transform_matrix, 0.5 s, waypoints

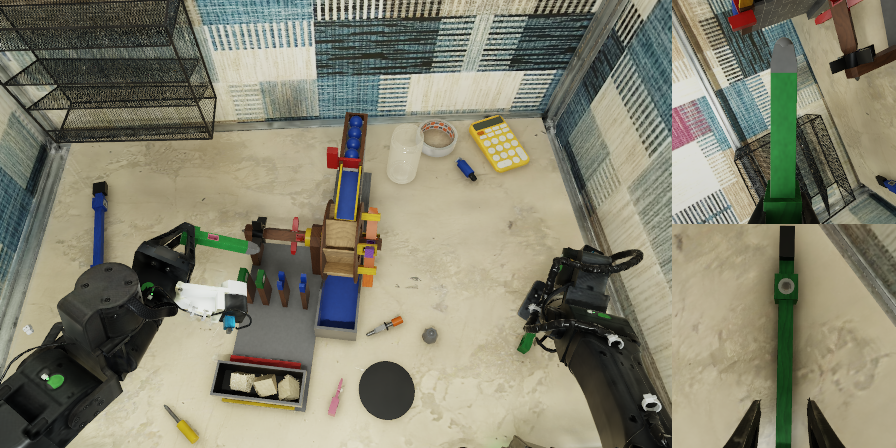R 262 -419 61, 40 -29 -87, -59 -81 0, 33. L 324 152 269, 92 -22 -32, -20 42 -88, 20. Camera 19 -46 827, 49 -2 -87, -5 -100 -1
right matrix: 0.700 -0.592 0.399 0.262 -0.514 -0.806 -0.295 -0.419 0.496 0.001 -0.868 0.061; gripper: 0.033
left matrix: -0.327 -0.203 0.923 0.324 -0.879 0.423 -0.218 0.152 -0.346 -0.883 -0.317 0.269; gripper: 0.020

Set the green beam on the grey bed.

right matrix: 0.677 -0.593 0.436 0.276 -0.507 -0.805 -0.309 -0.426 0.534 -0.012 -0.845 0.039
left matrix: -0.327 -0.202 0.923 0.324 -0.879 0.423 -0.218 0.152 -0.347 -0.883 -0.316 0.269; gripper: 0.000
